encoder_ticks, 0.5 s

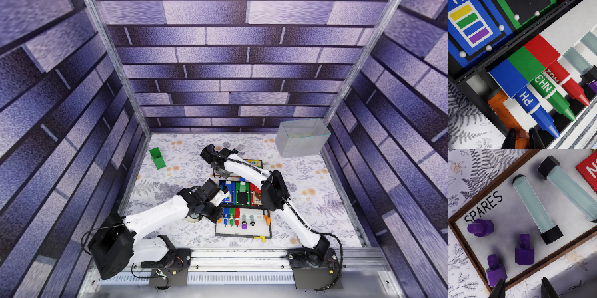R joints 50 147 139 -69 24 88, 404 65 64, 45 -12 -89, -61 -76 -21, 31. L joints -45 70 41 -39 16 -11, 154 87 83, 8 -44 -89, -62 -72 30, 14. Camera -143 68 886, 65 0 -76, 0 -100 0
2616,3724,3627,1265,2326,3052,31,1531,2845,2511,1606,2229,1918,14

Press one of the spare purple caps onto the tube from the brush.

2608,3744,3589,1321,2322,3045,30,1531,2845,2511,1606,2229,1918,0
